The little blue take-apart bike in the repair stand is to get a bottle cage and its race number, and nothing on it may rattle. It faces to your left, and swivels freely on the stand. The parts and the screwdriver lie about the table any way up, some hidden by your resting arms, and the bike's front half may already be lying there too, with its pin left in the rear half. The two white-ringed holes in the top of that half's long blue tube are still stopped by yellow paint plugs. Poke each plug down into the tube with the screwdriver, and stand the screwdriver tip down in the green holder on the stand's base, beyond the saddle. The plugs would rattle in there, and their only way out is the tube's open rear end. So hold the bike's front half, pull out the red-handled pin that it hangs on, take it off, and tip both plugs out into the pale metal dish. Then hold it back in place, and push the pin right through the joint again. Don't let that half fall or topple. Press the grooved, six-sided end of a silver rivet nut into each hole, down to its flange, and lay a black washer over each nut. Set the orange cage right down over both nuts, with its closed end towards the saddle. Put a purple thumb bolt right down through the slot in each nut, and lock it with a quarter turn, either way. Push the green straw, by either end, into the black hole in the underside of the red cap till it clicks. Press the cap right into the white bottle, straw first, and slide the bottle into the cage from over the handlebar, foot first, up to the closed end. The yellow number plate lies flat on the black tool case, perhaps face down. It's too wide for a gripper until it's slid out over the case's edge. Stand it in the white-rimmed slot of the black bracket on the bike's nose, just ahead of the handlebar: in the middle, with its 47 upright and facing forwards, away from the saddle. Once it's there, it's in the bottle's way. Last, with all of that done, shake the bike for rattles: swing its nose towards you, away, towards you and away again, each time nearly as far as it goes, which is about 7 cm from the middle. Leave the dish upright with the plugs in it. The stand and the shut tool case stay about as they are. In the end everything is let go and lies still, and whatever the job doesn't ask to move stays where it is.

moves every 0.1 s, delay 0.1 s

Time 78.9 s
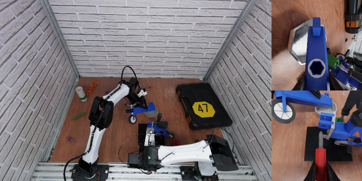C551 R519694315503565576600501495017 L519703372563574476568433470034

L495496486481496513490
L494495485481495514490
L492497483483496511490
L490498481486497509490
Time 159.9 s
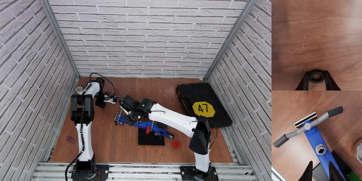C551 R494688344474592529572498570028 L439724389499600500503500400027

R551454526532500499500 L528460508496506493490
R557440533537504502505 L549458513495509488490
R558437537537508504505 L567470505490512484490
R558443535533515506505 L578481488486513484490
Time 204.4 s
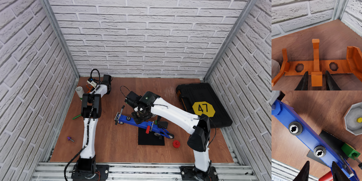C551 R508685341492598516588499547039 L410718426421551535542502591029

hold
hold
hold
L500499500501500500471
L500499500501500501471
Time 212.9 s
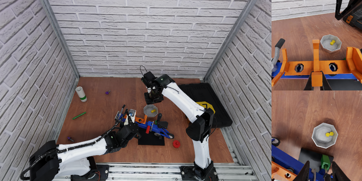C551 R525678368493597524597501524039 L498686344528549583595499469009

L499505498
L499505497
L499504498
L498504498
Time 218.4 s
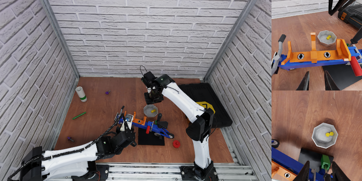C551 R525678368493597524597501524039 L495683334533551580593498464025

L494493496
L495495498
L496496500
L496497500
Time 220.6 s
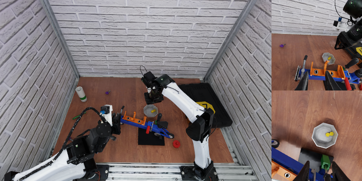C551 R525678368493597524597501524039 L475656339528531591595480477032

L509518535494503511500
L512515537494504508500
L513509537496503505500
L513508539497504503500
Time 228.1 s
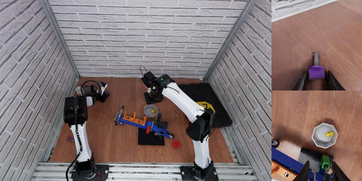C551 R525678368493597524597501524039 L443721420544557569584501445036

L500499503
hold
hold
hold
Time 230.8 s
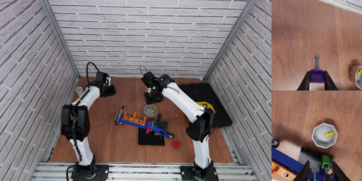C551 R525678368493597524597501524039 L464690398531582547593463505024

L518456442473469489490
L517457439473469489490
L517459437472469489490
L517461434472469489490
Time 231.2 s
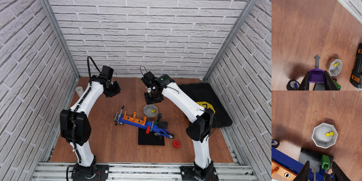C551 R525678368493597524597501524039 L473678387530588537584457534024

L516466434470470490490
L515471433469471490490
L515480434468471492490
L516490436466472493490
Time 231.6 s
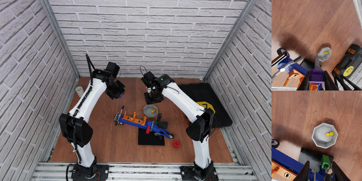C551 R525678368493597524597501524039 L481666371532592523563461567024

L516503439464473495490
L516512444463473497490
L515523448462474499490
L516527451462475501490
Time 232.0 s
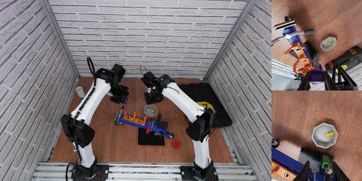C551 R525678368493597524597501524039 L488667357534594504543481588024

L509521461471482501490
L502512471480488502490
L497514479487493502490
L495520482490496502490
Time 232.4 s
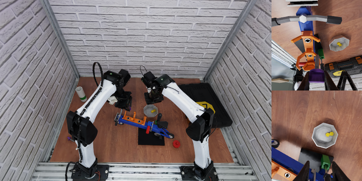C551 R525678368493597524597501524039 L492673352534593491530498595023

L495527484492498501490
L496525487495499500490
L497512490
L497500490
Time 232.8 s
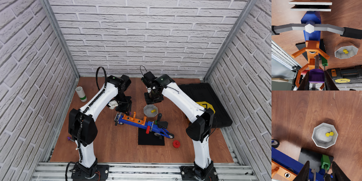C551 R525678368493597524597501524039 L491684350532594485529505596023

L497492490
L496492487
L494492485497499500490
L494493485497499500490
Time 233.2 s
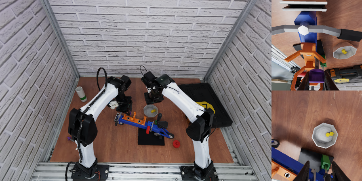C551 R525678368493597524597501524039 L492683351533593487529503596023

L494493486497499500490
L496497489496500500490
L497500493497500501490
L499502496
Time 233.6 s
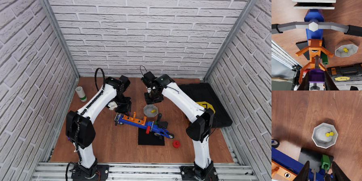C551 R525678368493597524597501524039 L491681348534593486529504596023

L499502498
L499502500
hold
hold
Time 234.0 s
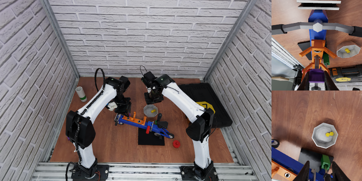C551 R525678368493597524597501524039 L491681347533593485528505596023

hold
L499503501
L498504502
L498505502
L498504504
L499503505
L499501506
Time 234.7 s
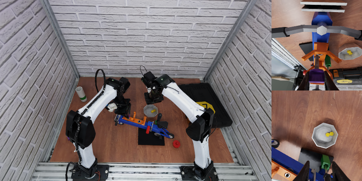C551 R525678368493597524597501524039 L490683346532593483528508596023

L500502506
L500504506
L500505506
L500506506
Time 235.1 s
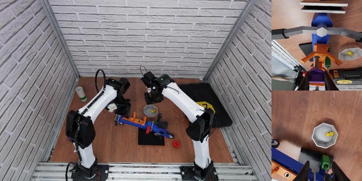C551 R525678368493597524597501524039 L490684346533593483528507596023

L500508505
L500510505
L500510505
L500510505
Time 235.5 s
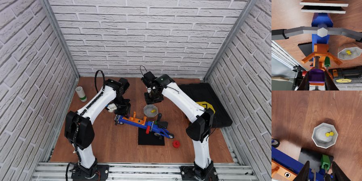C551 R525678368493597524597501524039 L490684346534593485528505596023

L500510505
L500510504
L500509503
L500509503
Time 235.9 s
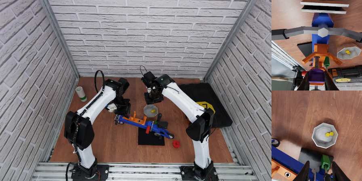C551 R525678368493597524597501524039 L490684347535593486528504596023

L499509503
L499509503
L499509503
L500510503
L500509503
L500510503
L499509503
L499506503
L499503503
L499500504
L499497504
L499498505
L499498506
L499498506
L499498506
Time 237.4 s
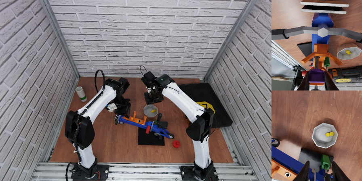C551 R525678368493597524597501524039 L490684347534593485528506596023

L498498506
L498498505
L498498505
L499499504
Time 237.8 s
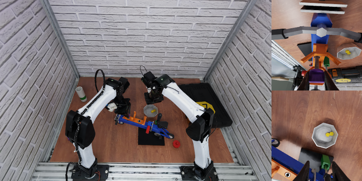C551 R525678368493597524597501524039 L490683347534593485528505596023

L499500503
hold
hold
hold
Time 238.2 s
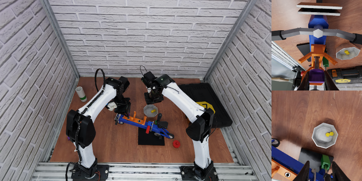C551 R525678368493597524597501524039 L490683348533593485529505596023

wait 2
L501501500
L501503500
L501504500
L501506500
L501507500
L501509499
L501508499
L501507499
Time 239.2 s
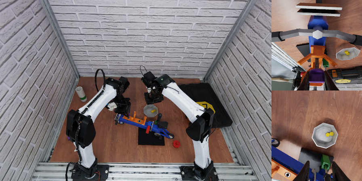C551 R525678368493597524597501524039 L490684348533593485529505596023

L500505499
L500505500
L500505500
L500505500
L500503500
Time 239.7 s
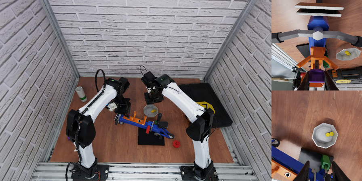C551 R525678368493597524597501524039 L490685348533593485529505596023

hold
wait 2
L501500499
L501501499
L501502499
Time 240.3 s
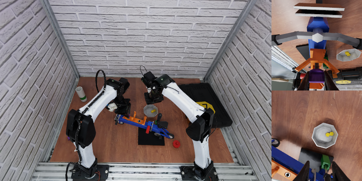C551 R525678368493597524597501524039 L490686348533593485529505596023

L501503499
L501504499
L501505499
L501505499
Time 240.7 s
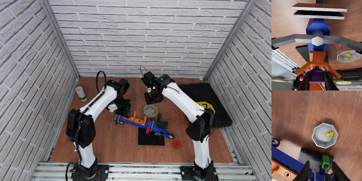C551 R525678368493597524597501524039 L490688348534593484529506596023

L501505500
L501502500
hold
hold
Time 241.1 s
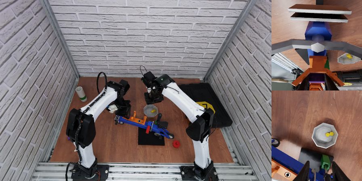C551 R525678368493597524597501524039 L490690348534593484529506596023

L501498500
hold
hold
hold
hold
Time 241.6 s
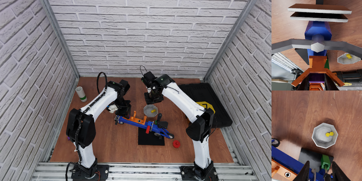C551 R525678368493597524597501524039 L491690348534593485528506596023

hold
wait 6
L500500499500500500514
L500500499500500500508
L500500500500500500506
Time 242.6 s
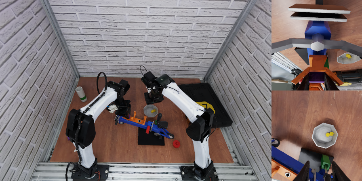C551 R525678368493597524597501524039 L491689348534593485528505596033

hold
hold
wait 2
L497489501
L495477502500502500500
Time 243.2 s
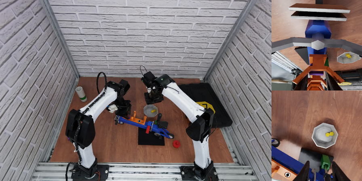C551 R525678368493597524597501524039 L490689348533593486528505596030

L494474504505512501500
L493478503510522502500
L491489497510530505500
L491493494510534507500
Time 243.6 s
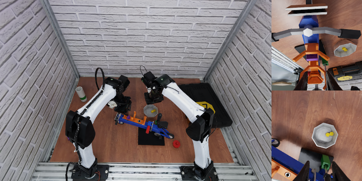C551 R525678368493597524597501524039 L489682350531594490541496591030

L493493493510537507494
L496495491509539507494
L497497492508539506495
L498498494507540505500
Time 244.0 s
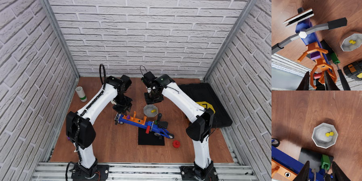C551 R525678368493597524597501524039 L489680348524597490567491574025

L499498497507540504500
L500498499507540504500
L501500500507541504500
L502501501507541505500
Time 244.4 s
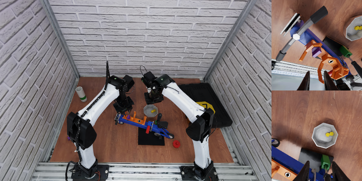C551 R525678368493597524597501524039 L489678347518598492591487540023

L502502503507541505500
L502502504507541505500
L501502506507540506500
L501503506507540508500
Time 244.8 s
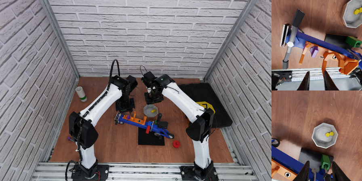C551 R525678368493597524597501524039 L490677348512599494599489502023

L501511506506534507500
L500521506505528507500
L500520506503518505500
L501513506502511503500
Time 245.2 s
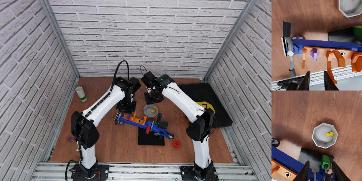C551 R525678368493597524597501524039 L489680348505600496597495477023

L503504507503507500500
L503503506502505500500
L503503505501504500500
L502503503501503500500
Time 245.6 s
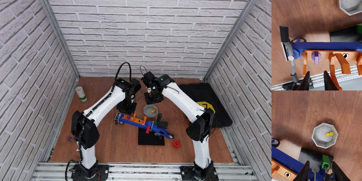C551 R525678368493597524597501524039 L489682349503600498596496471023

L502503503
L502503502
L501503501
L500503500
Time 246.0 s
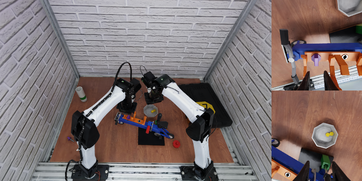C551 R525678368493597524597501524039 L490682350504600499595496469023

L500503500
L500502500
hold
hold
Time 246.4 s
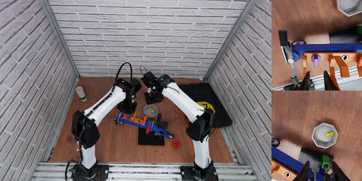C551 R525678368493597524597501524039 L490682350504600498595496468023

hold
hold
L499506499
L499512498500500501500
L500511499
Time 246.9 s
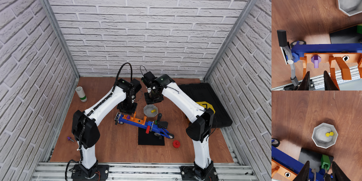C551 R525678368493597524597501524039 L489685349502600497595497468023

L501508501
L502505503
L501506502
L501502502
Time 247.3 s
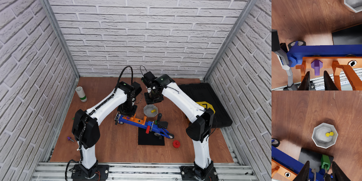C551 R525678368493597524597501524039 L489689349501600496595498468023

L501501502
L501502502
L501502501
L501500502
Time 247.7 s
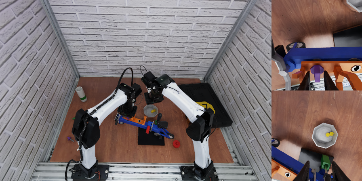C551 R525678368493597524597501524039 L490692349501600496595498468023

L501497502
L501496502
L501496502
L501496501
L501496502
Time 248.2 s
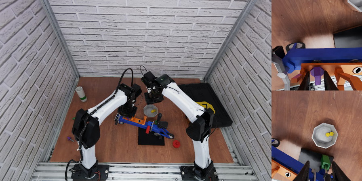C551 R525678368493597524597501524039 L490692349501600496595498468023

L501496501
L501496501
L500496500
L499496500
